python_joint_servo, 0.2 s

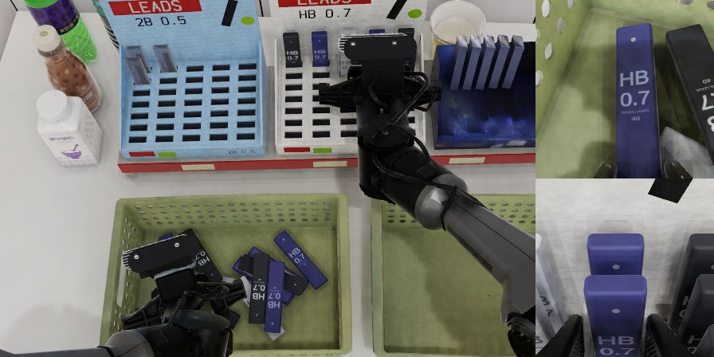R joints 38 129 -102 -76 33 91, 543 -10 115, 88 6 -48, 7 -100 0, 25. L joints -51 90 -33 59 47 -116, 256 221 26, 50 32 -81, 41 -91 -11, 19. Camera -3 -3 879, 44 14 -89, 10 -99 -10
right.servo_j([0.669, 2.251, -1.774, -1.328, 0.569, 1.582])
right.gripper.move(0.025)
left.servo_j([-0.887, 1.567, -0.571, 1.022, 0.814, -2.023])
left.gripper.move(0.019)

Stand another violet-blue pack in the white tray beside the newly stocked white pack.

right.servo_j([0.694, 2.190, -1.705, -1.335, 0.591, 1.603])
left.gripper.move(0.012)
